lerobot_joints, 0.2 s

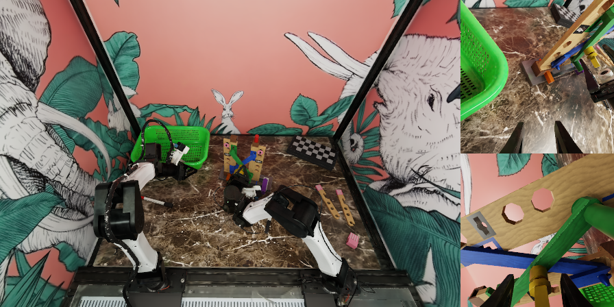R joints 57 130 66 66 70 112, 402 3 138, 96 -27 0, 11 39 -92, 48. L joints 7 100 64 -25 52 23, 398 216 142, 38 -76 -53, -63 -63 45, 32. Camera -122 54 879, 64 0 -77, 1 -100 1
{"right_j1.pos": 56.5, "right_j2.pos": 130.5, "right_j3.pos": 66.3, "right_j4.pos": 66.3, "right_j5.pos": 70.5, "right_j6.pos": 111.8, "right_grip.pos": 52, "left_j1.pos": 7.0, "left_j2.pos": 100.0, "left_j3.pos": 64.0, "left_j4.pos": -24.9, "left_j5.pos": 52.2, "left_j6.pos": 23.2, "left_grip.pos": 34}

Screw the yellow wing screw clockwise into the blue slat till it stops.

{"right_j1.pos": 57.7, "right_j2.pos": 130.7, "right_j3.pos": 66.4, "right_j4.pos": 67.1, "right_j5.pos": 71.7, "right_j6.pos": 110.8, "right_grip.pos": 55, "left_j1.pos": 7.0, "left_j2.pos": 100.0, "left_j3.pos": 64.0, "left_j4.pos": -24.9, "left_j5.pos": 52.2, "left_j6.pos": 23.2, "left_grip.pos": 34}
